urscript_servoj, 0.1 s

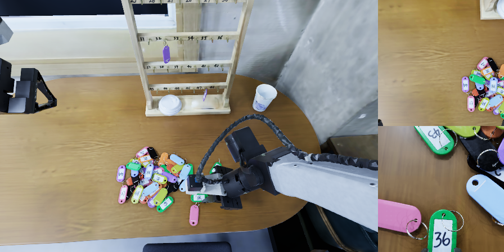R joints 22 87 33 -25 -35 -68, 186 -51 15, -7 59 -81, 100 7 -3, 21. L joints 13 76 98 -85 6 12, 269 273 310, 46 0 -89, 0 -100 0, 93. Camera 55 3 548, 56 -2 -83, -2 -100 1
servoj([0.3770, 1.5211, 0.5727, -0.4308, -0.6087, -1.1925]) # right
rq_move(199) # right
servoj([0.2285, 1.3318, 1.7126, -1.4836, 0.1126, 0.2034]) # left
rq_move(0) # left

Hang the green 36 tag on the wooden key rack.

servoj([0.3865, 1.4742, 0.7377, -0.7910, -0.5374, -1.1925]) # right
rq_move(211) # right
